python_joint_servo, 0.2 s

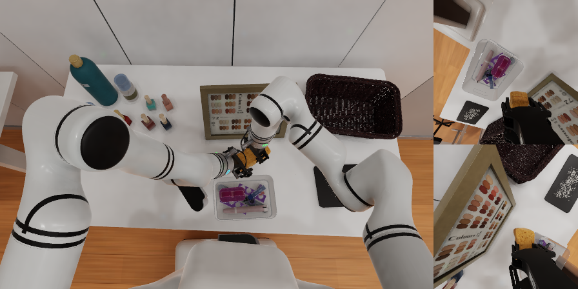R joints 67 110 -107 -61 47 98 103, 359 -77 105, 1 0 -100, -81 -59 0, 39. L joints -114 -92 22 -96 164 -15 52, 332 -41 108, 28 -38 -88, 81 59 0, 61. Camera 145 4 850, 31 4 -95, 3 -100 -3
right.servo_j([1.170, 1.927, -1.874, -1.057, 0.823, 1.708, 1.791])
right.gripper.move(0.039)
left.servo_j([-1.984, -1.599, 0.383, -1.679, 2.870, -0.262, 0.912])
left.gripper.move(0.061)

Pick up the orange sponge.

right.servo_j([1.170, 1.927, -1.874, -1.057, 0.824, 1.708, 1.791])
right.gripper.move(0.000)
left.servo_j([-1.984, -1.595, 0.383, -1.681, 2.870, -0.262, 0.912])
left.gripper.move(0.062)
